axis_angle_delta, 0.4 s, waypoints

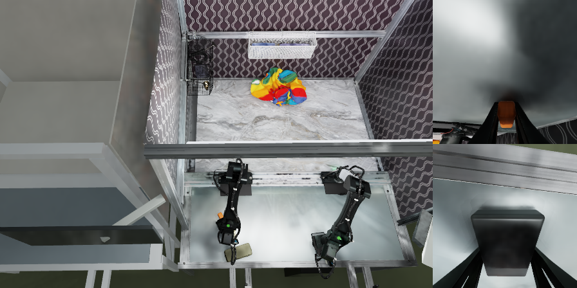R -370 -130 18, 2 0 -100, -11 99 0, 69. L -260 373 19, 23 11 -97, -45 90 0, 22. Camera -588 419 1592, 46 0 -89, -1 -100 0

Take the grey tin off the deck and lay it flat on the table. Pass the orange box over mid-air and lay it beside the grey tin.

right position: 5.7 0.4 8.4; rotation: 0.11 0.23 -0.97 5.3; gripper: 6.2
left position: 3.8 3.9 8.3; rotation: 0.03 0.54 -0.84 16.0; gripper: 1.7
